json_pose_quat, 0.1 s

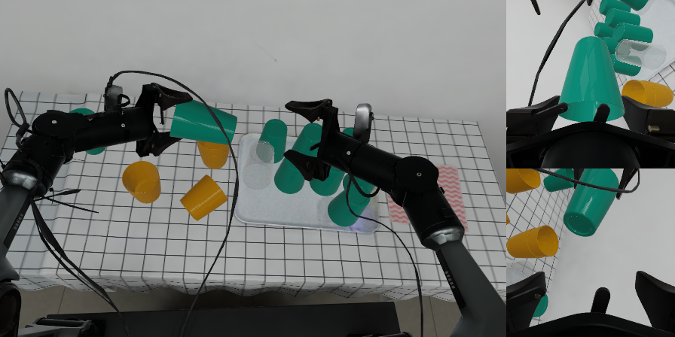R 359 -91 308, 56 75 -34, 40 11 91, 99. L 388 124 286, 53 -74 -40, -38 21 -90, 80. Camera 5 10 838, 45 -5 -89, 4 -100 8
{"right": {"position": [0.359, -0.091, 0.308], "rotation": [0.109, 0.356, 0.738, 0.563], "gripper": 0.099}, "left": {"position": [0.388, 0.124, 0.286], "rotation": [0.118, -0.331, 0.769, -0.534], "gripper": 0.080}}

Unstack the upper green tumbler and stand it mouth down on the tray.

{"right": {"position": [0.362, -0.078, 0.301], "rotation": [0.080, 0.381, 0.714, 0.581], "gripper": 0.100}, "left": {"position": [0.381, 0.102, 0.290], "rotation": [0.089, -0.343, 0.740, -0.572], "gripper": 0.039}}
